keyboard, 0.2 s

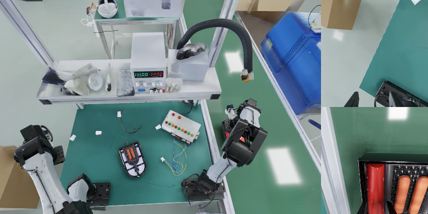R 390 882 402, -5 99 10, 100 4 4, 25. L -459 762 197, -32 94 6, 86 27 44, 39. Camera 945, 1 85 53, 100 -1 0

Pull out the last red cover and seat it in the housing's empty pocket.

R> r4 w1 i1 l1 z5
